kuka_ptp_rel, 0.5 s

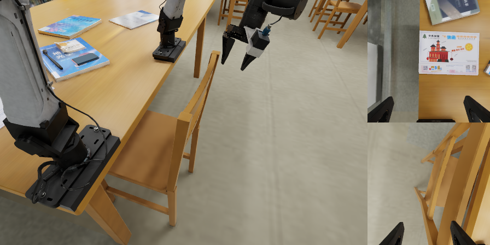R joints 150 113 95 -71 22 43, -296 -66 121, 18 33 -93, 93 24 27, 62. L joints 14 77 97 -84 7 11, 272 358 310, 45 0 -89, 2 -100 1, 95. Camera -289 466 391, 17 -67 -72, -96 -28 3

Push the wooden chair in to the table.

R: PTP_REL {A1 5.23, A2 26.56, A3 14.00, A4 -7.84, A5 11.06, A6 12.42}
